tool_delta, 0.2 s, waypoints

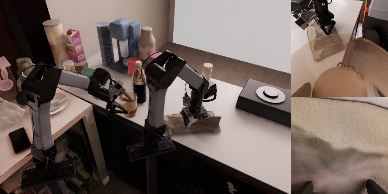R 215 818 789, 0 100 2, 96 0 28, 70. L -99 701 792, 89 39 -24, -25 0 -97, 79. Camera 837, -2 63 77, 100 2 0

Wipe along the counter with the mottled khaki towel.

R554475509509513500501 L500500500500500500499
